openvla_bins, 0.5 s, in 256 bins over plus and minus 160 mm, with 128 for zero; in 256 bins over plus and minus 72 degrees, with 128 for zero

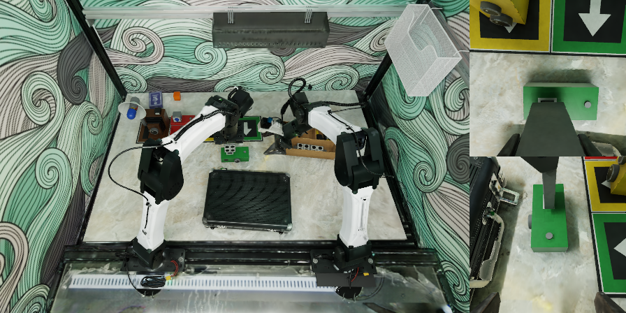R 120 -51 961, -71 39 58, -3 -85 53, 75. L -19 -61 929, -1 26 97, 100 -3 1, 45. Camera 888, -2 -52 -85

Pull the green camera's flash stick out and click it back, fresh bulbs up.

128 128 128 128 128 128 213 128 128 127 128 128 128 79
